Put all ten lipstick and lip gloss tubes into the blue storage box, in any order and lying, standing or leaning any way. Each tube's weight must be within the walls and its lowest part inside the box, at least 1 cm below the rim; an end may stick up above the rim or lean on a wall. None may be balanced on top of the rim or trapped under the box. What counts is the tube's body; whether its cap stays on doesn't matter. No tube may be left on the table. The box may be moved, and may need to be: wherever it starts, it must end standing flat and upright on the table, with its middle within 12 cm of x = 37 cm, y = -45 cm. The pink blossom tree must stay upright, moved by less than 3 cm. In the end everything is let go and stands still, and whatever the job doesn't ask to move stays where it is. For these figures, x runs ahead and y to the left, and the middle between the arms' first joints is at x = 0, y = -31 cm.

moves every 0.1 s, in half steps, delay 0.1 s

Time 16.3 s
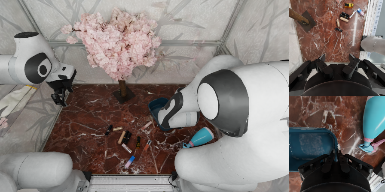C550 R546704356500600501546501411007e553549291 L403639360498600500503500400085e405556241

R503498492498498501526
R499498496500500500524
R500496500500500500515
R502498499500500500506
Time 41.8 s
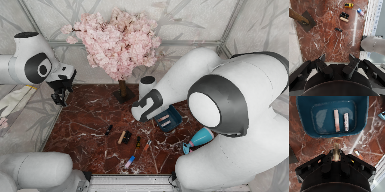C550 R505695365500600500540500408019e547551295 L403639360498600500503500400085e405556241

R567496511498494501490
R566498509500494500490
R566498509500494500490
R563502509
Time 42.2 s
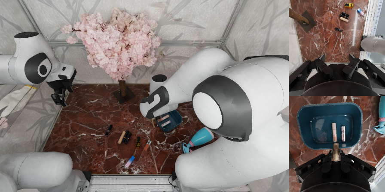C550 R520694368500600500544500410019e550550292 L403639360498600500503500400085e405556241

R564508511500496500490
R549526508500494500490
R531538505
R515540505501496502490
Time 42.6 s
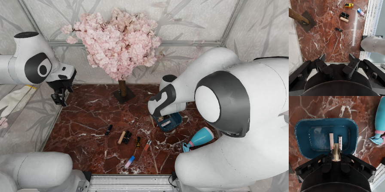C550 R530697369500600500546500411019e552550294 L403639360498600500503500400085e405556241

R510532505
R505522503
R501520502
R501516502
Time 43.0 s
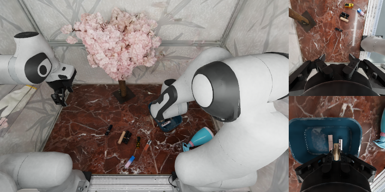C550 R532704369500600500547500412019e553552302 L403639360498600500503500400085e405556241

R503514503
R501514504500498500490
R500516503
R500512503
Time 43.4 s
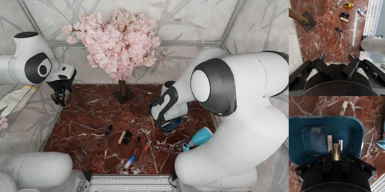C550 R532706369500600500548500412019e553553305 L403639360498600500503500400085e405556241

R500506503500500500514
R500502503500500500508
R500502503500500500508
hold
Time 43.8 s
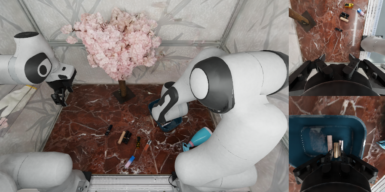C550 R532708369500600500548500412027e553554307 L403639360498600500503500400085e405556241

hold
hold
hold
R492466497500508500500
R484432493500514500500
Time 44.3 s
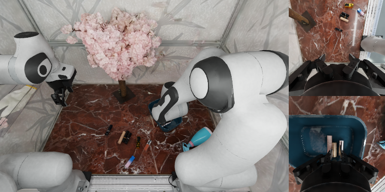C550 R532707370499600500546501411027e553553303 L403639360498600500503500400085e405556241

R465426480499518498500
R456450470499520498500
R446488467498522501500
R446496470500522500500
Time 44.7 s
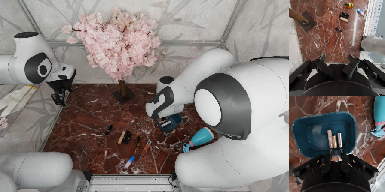C550 R525696366500600500535500406027e550550292 L403639360498600500503500400085e405556241

R443496470500522500515
R443500467500522500515
R447506469500522500523
R446512470500522500514
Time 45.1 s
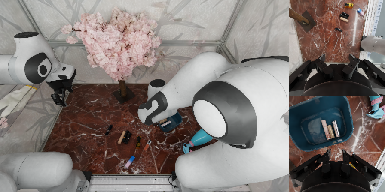C550 R513696360500600500519500402041e548549290 L403639360498600500503500400085e405556241

R443516470500522500523
R443518473500522500516
R445516473500522500521
R445516473500522500512
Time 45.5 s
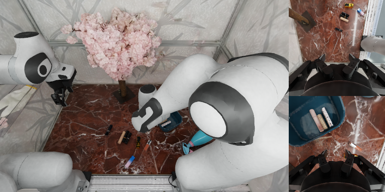C550 R500699353500600500500500400066e545551293 L403639360498600500503500400085e405556241

R444516471500522500519
R444516474502522499510
R443516473500520500508
R444516474500520500500
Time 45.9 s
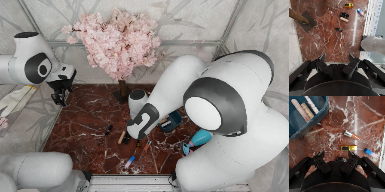C550 R489703347500600500485500401085e543552298 L403639360498600500503500400085e405556241

R469510485500512500500
R471508488502512499500
R474508488500514500500
R463512481500512500500
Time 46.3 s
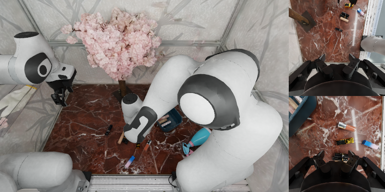C550 R481705344500600500474500403085e540554302 L403639360498600500503500400085e405556241

R478508490500508500500
R487506498501506502500
R488508495500504500500
R484512490500504500500
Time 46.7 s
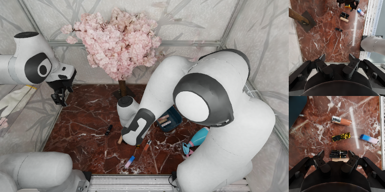C550 R478706342500600500470500405085e538555304 L403639360498600500503500400085e405556241

R485510495
R489506499500504500500
R490506498
R489508493500504500500
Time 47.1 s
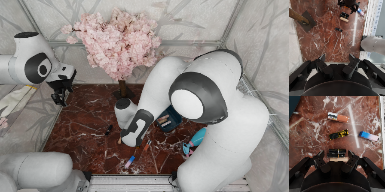C550 R475708341500600500467500405085e536556306 L403639360498600500503500400085e405556241

R490506495
R496502498
hold
hold
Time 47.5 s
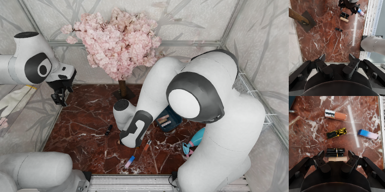C550 R474709340500600500466500406085e535557308 L403639360498600500503500400085e405556241

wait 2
R498512501
R498524501
R497526503
R497520503
R497512503
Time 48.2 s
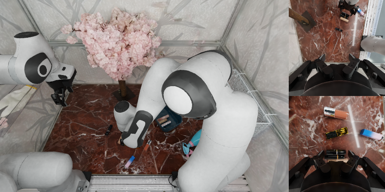C550 R474713341500600500466500406085e533559311 L403639360498600500503500400085e405556241

R499514498
R499518498
R498516501
R498514501
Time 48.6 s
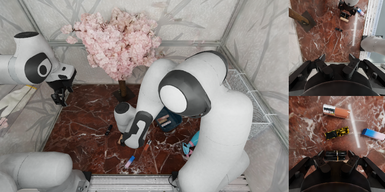C550 R474716340500600500466500406085e532561313 L403639360498600500503500400085e405556241

R497510500500502500460
R498506501500502500460
R498502501500500500460
R499502498500500500460
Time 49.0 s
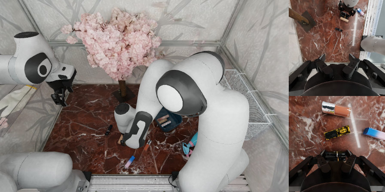C550 R474717340500600500465500406072e531562314 L403639360498600500503500400085e405556241

R500502500500500500460
R500502500500500500460
R504464502500496500490
R510426505500494500490
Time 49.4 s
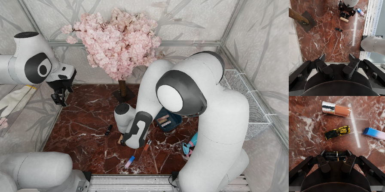C550 R473716340500600500466500406071e533560311 L403639360498600500503500400085e405556241

R534422515502488499490
R555450521502482499490
R562486523497482500490
R559488532498482501490
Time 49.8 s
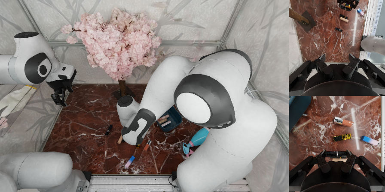C550 R481705344500600501475501403071e539554302 L403639360498600500503500400085e405556241

R556480531500482500490
R559482526500482500490
R563482528500482500490
R560484530500482500490
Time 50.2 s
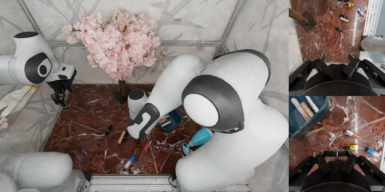C550 R492702351500600500488500401071e543552298 L403639360498600500503500400085e405556241

R559482529500482500490
R559482529500484500490
R563484531500484500490
R562486529499482498490
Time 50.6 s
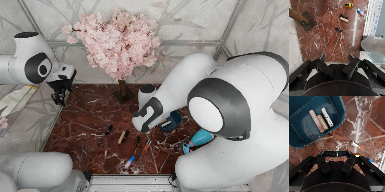C550 R506699358500600501503501400071e547550294 L403639360498600500503500400085e405556241

R560488530497482500490
R560490530498482501490
R560494530500482500490
R562498529500482500490
